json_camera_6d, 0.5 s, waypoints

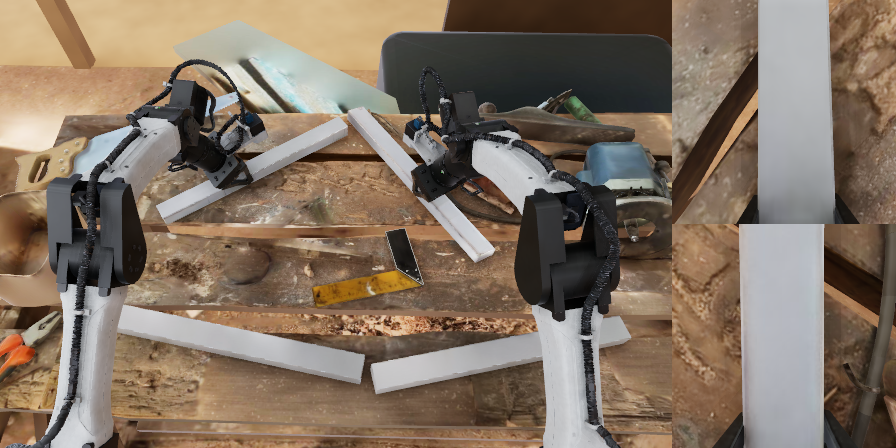R 178 -75 951, -23 21 95, 84 -45 30, 40. L -189 -104 971, 44 22 87, 55 70 -46, 36. Camera 784, 0 -54 -84
{"right": {"position": [0.178, -0.075, 0.951], "rotation": [-0.490, -0.869, 0.075, 0.841, -0.448, 0.303], "gripper": 0.040}, "left": {"position": [-0.189, -0.104, 0.971], "rotation": [0.709, -0.680, -0.188, 0.550, 0.699, -0.457], "gripper": 0.036}}

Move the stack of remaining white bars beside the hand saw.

{"right": {"position": [0.176, -0.082, 0.949], "rotation": [-0.488, -0.871, 0.049, 0.839, -0.453, 0.301], "gripper": 0.000}, "left": {"position": [-0.188, -0.108, 0.968], "rotation": [0.701, -0.683, -0.203, 0.554, 0.702, -0.449], "gripper": 0.000}}
